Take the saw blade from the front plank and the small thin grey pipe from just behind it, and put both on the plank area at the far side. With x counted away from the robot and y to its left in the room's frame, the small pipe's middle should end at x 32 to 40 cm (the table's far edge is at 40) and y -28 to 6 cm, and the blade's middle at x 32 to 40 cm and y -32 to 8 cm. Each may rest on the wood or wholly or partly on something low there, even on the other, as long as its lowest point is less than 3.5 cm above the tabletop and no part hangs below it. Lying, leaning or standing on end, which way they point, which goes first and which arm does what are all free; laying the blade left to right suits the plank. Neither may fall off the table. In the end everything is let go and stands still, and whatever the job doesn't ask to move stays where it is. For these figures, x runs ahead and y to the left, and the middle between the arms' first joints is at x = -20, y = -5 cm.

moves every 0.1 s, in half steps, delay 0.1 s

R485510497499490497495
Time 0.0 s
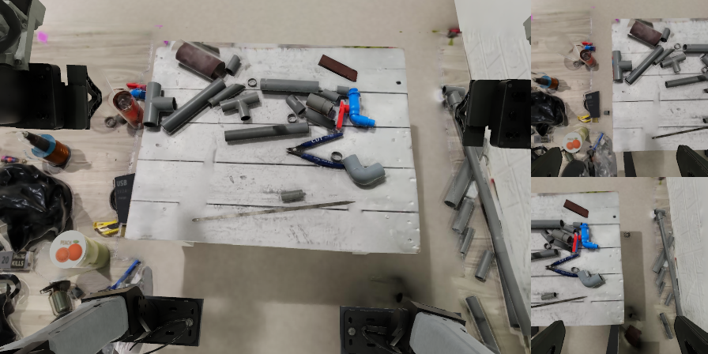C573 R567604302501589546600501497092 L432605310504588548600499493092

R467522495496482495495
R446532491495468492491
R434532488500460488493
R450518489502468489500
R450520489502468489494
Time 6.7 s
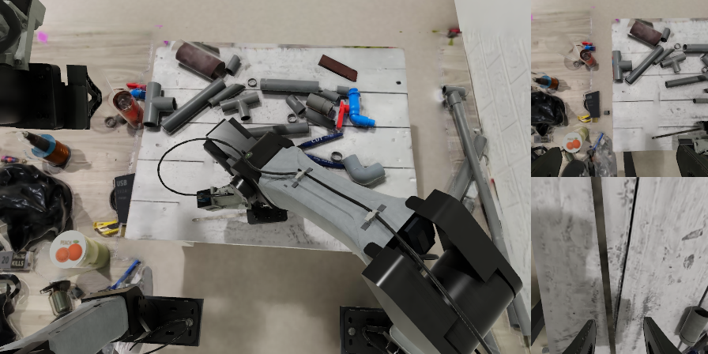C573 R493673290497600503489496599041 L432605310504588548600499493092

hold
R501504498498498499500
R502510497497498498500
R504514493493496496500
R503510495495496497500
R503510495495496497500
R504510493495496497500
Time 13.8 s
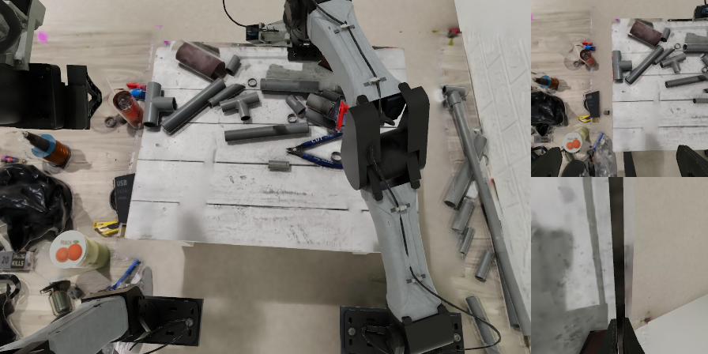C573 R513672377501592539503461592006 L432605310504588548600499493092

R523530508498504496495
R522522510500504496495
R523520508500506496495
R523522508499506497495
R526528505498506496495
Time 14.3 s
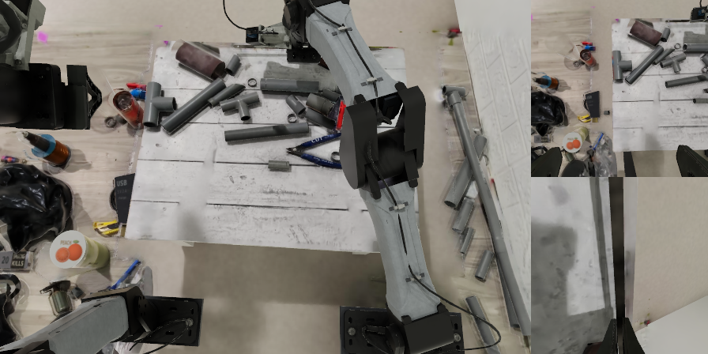C573 R513675377501592539502461592006 L432605310504588548600499493092

R525532502498506496495
R525526502498506496495
R524520499496506495495
R525514502498506496495
R525512502498506496495
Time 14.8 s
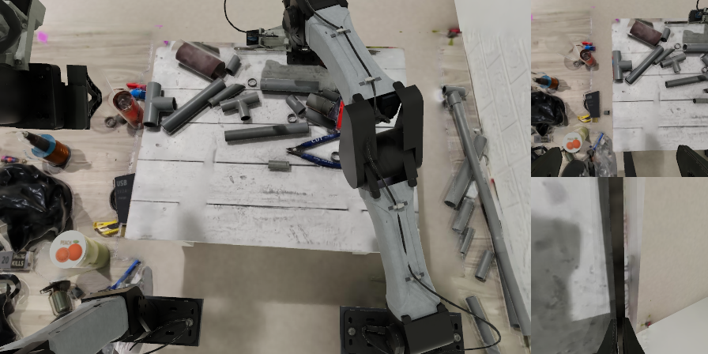C573 R513678378501592539502461592006 L432605310504588548600499493092

R525510502498506496495
R525510502498506496495
R525508502499506497495
R525508502499506497495
R525508502498506496495
R524504504499504497495
R524504504499506497495
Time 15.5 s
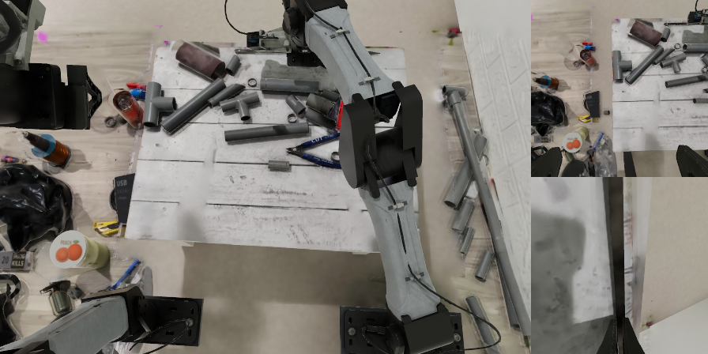C573 R513679377501592538502462592006 L432605310504588548600499493092

R524504504499506497495
R521504504
R521504504
R521502504
R523502505
R521504504
R523502505
R521502504
R521502504
R523502505
R523502505499506497495
R523502505
R523502505
R522502507
R522502507
R522502507501506498514
R522502507501506498513
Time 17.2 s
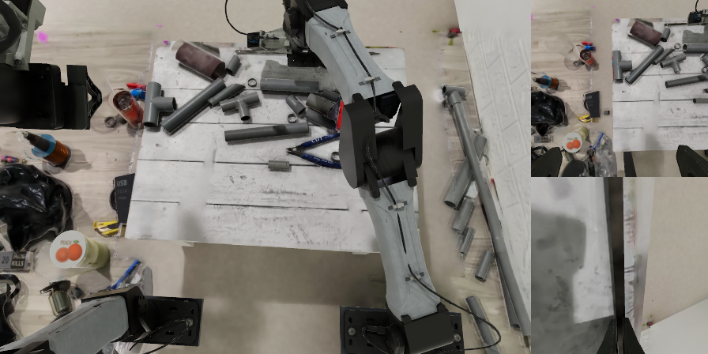C573 R513679377502593538502462593008 L432605310504588548600499493092

R522474507506506499509
R520450506509504501500
R519406507517504504500
R518362509525504506500
R512326500528504511500
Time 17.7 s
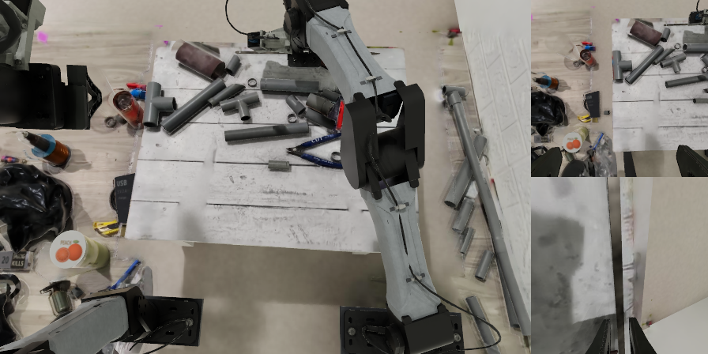C573 R514675377501592540503460592017 L432605310504588548600499493092

R512352500525504509500
R505360484521504511500
R499406457509502513505
R494430432497502515505
R491434425496502517500
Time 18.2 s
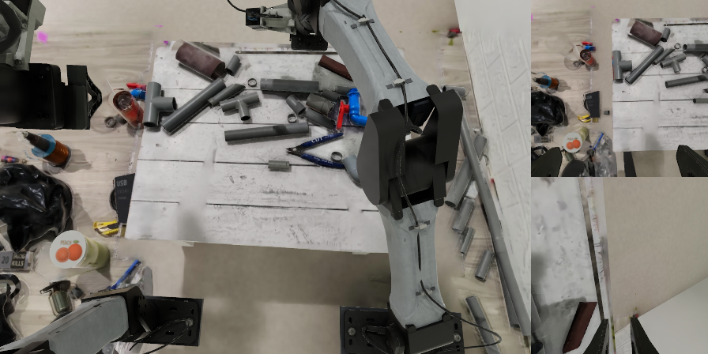C573 R514656372496588547505453588021 L432605310504588548600499493092

R483444420495500518505
R477458414493500519505
R474470414490500520500
R474476414488500518500
R477478414488500518500
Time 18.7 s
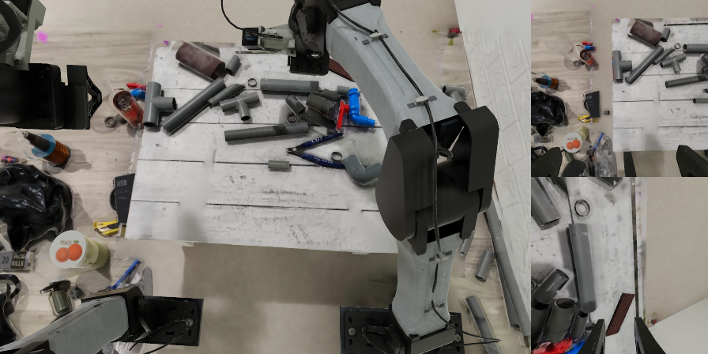C573 R510654355487592537506463593026 L432605310504588548600499493092

R476478411488500518500
R476478411488500518508
R475480413488500518508
R475482413487500520500
R477488414485500519500
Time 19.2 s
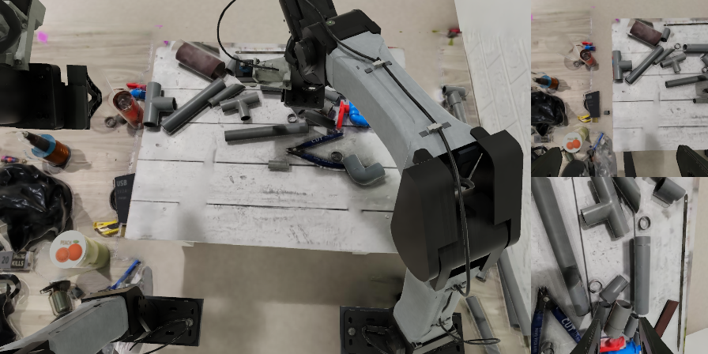C573 R506656336479595525506476597033 L432605310504588548600499493092

R476492415485500519500
R476496415485500519500
R476510423487500520505
R480520432488500518505
R484526440489500517500
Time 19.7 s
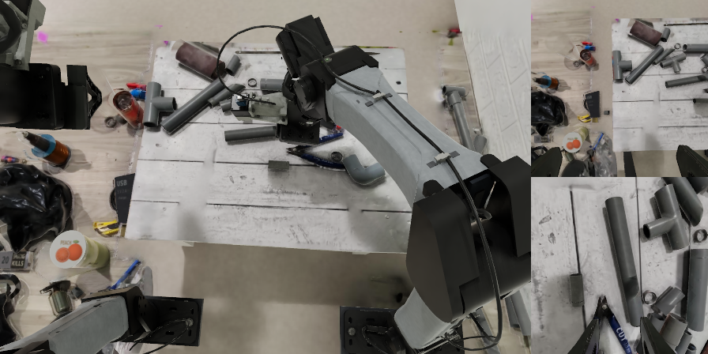C573 R502661320470594513505488599037 L432605310504588548600499493092

R487518454491500513500
R491512470494502513500
R494508484498502511500
R498510489499502509500
R499510490498502506500
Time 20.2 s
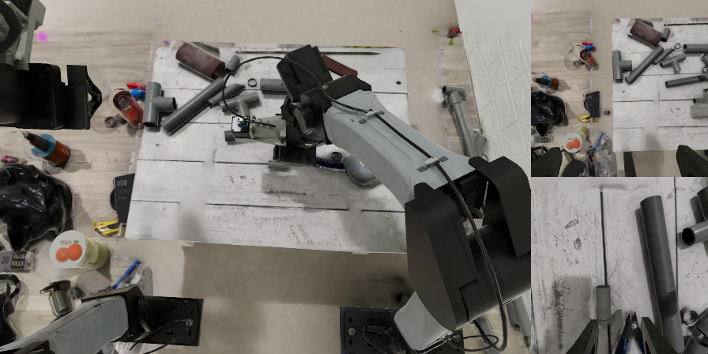C573 R500668315464593508504493600037 L432605310504588548600499493092

R501510491498504506500
R503508492497504505500
R504510493498504503500
R503512495
R506518494496504502500
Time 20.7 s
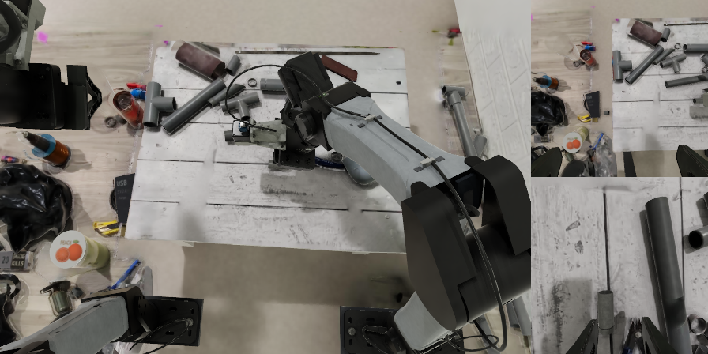C573 R499670314462592509504492600037 L432605310504588548600499493092

R506518494494504501500
R506516494494504501500
R506512494494504501500
R506510494
R508508495
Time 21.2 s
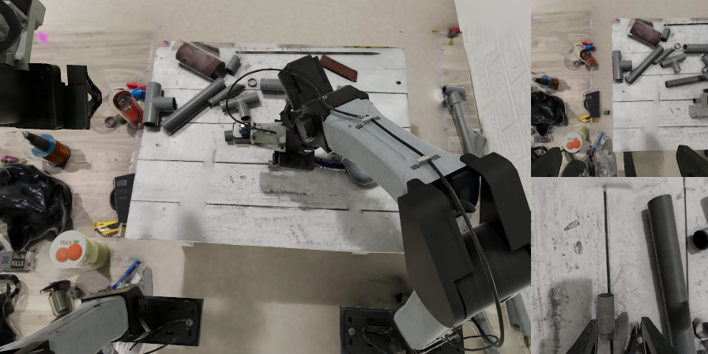C573 R499671314461592508504493600037 L432605310504588548600499493092

R508508495
R506508494
R506508494
R508508495
R508508495
R508508495
R508508495
R506508494
R505506496
R504504498
R503502499
R503504499
R503502499
R503502499
R503502499
R503502499
R504502498
R503502499
R503502499
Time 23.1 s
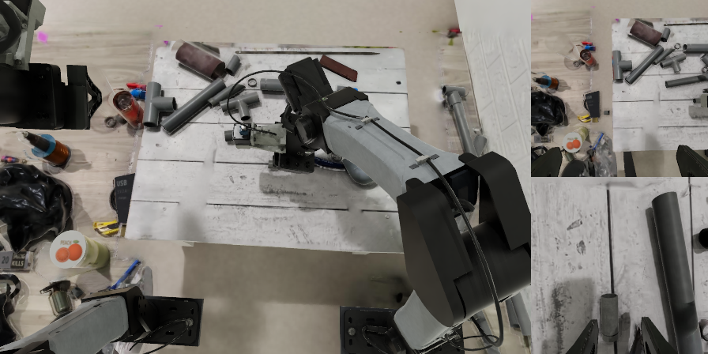C573 R499672313461592507505494600037 L432605310504588548600499493092

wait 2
R501506498
R500512496496500500500
R500514496
R499514494494498498500
R499512494
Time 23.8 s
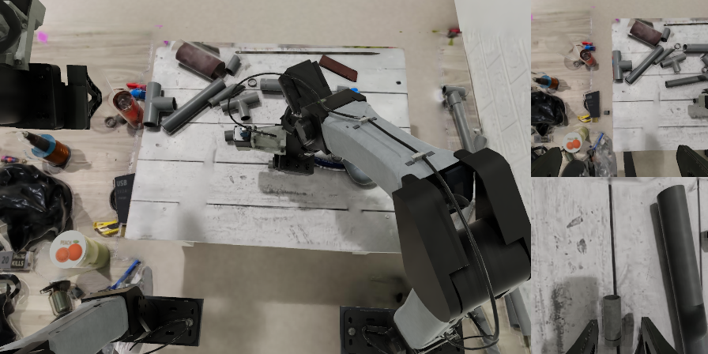C573 R499674313462592505505496600037 L432605310504588548600499493092

R498508496497498501500
R498510496496498500500
R499514494
R500514496496498500500
R500512496496498500500
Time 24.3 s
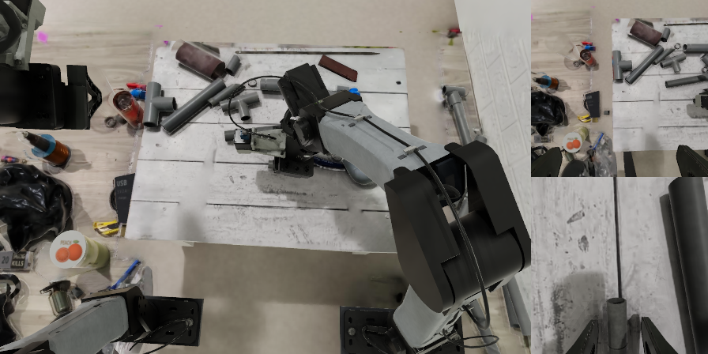C573 R499677312462593502505500600037 L432605310504588548600499493092

R500514496496498500500
R502514497497498498500
R502512497497498498500
R502514497497498498500
R500500500500500500500
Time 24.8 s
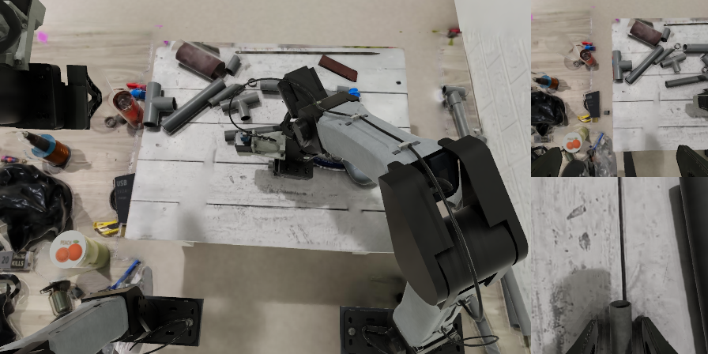C573 R499679311463593500505502600037 L432605310504588548600499493092

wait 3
R500504500500500500463
R500508500500500500463
R501508498500500500486
R501508498498500499487
R502508497498500499487
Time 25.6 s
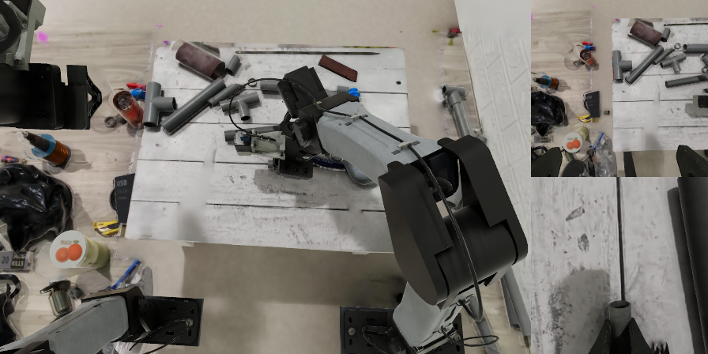C573 R499679311462593501505501600014 L432605310504588548600499493092

R502508497
R502508497
R502508497
R502508497
R502508497
R502508497
R502508497
R503480499498508499490
R502452504498516499490
R503408514498530499490
R500366533506542499490
R493344569518550502490
R492374571523538505490
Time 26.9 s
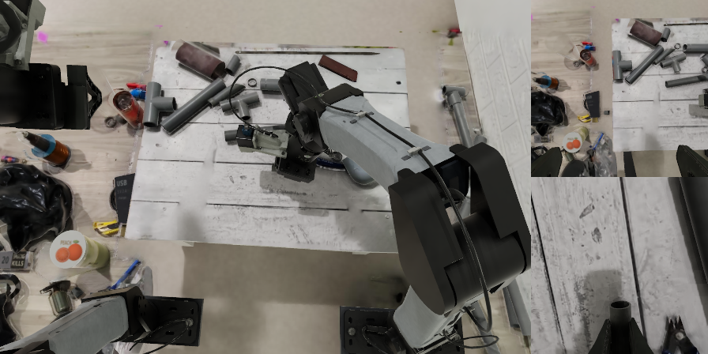C573 R500669311465594499522509597014 L432605310504588548600499493092

R500394567518540502490
R510414569511546498490
R512410589513552499490
R517426603513556499490
R521450604509558497490
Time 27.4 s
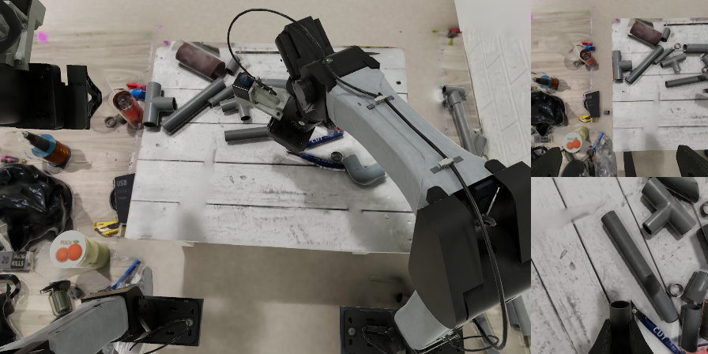C573 R500655323466593513547505588014 L432605310504588548600499493092

R525472604506558494490
R527476606506558494490
R522474581508544495490
R522472581508544495490
R522470588508546495490
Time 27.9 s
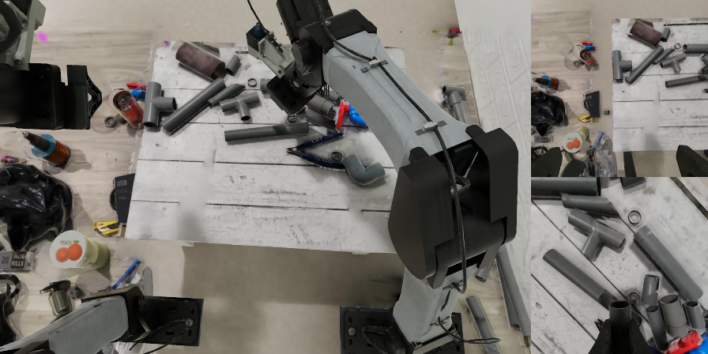C573 R503656339473594520571505570014 L432605310504588548600499493092

R520470580509538497490
R526474581509542497490
R526474588509546497490
R522470576510538495490
R525482576509542494490
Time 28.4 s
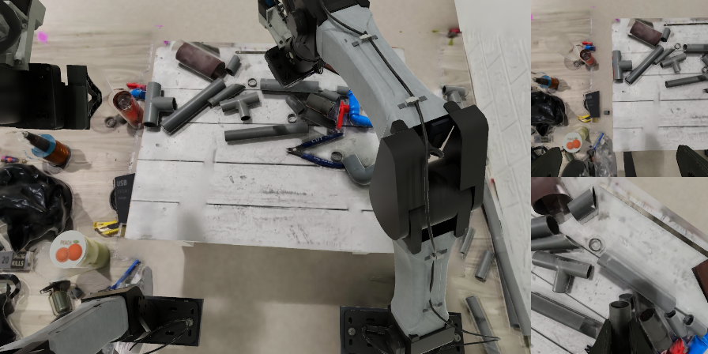C573 R505656353480594526586505551014 L432605310504588548600499493092

R525486583509546494490
R526502593510554495490
R531520589510558495490
R529508562509544494490
R527516546509540494490
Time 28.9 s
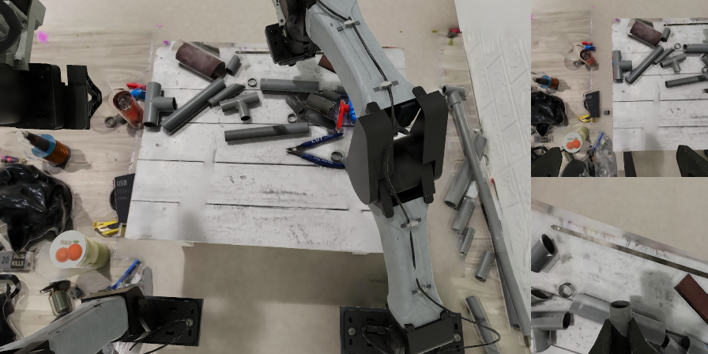C573 R507664366489595528597504526014 L432605310504588548600499493092

R522518543512538496490
R520526544512538496490
R520520532509530494490
R518518524507524493490
R513506525510520495490
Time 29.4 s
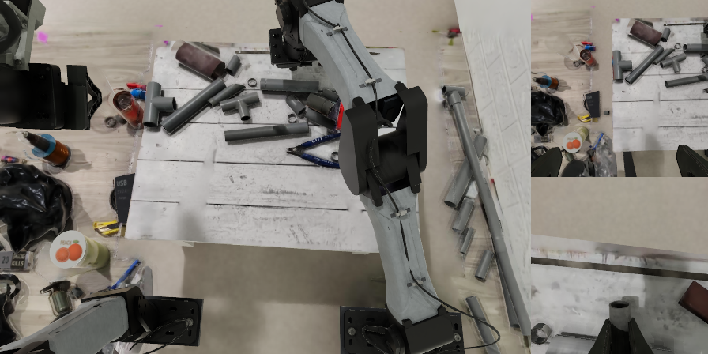C573 R509674369495596529600503508014 L432605310504588548600499493092

R512502522512516496490
R512510515509514494490
R514516504503512492490
R513504506505510492490
R513506506505508492490
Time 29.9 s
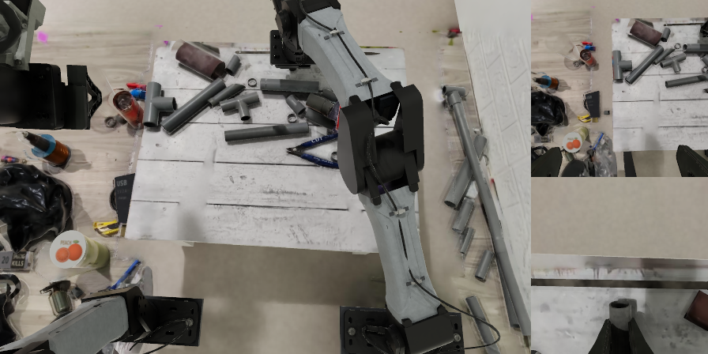C573 R509677372496594533600504501014 L432605310504588548600499493092

R514510504504508491490
R513506506503508492490
R512508508504508493490
R512506508504508493490
R514506504503506492490
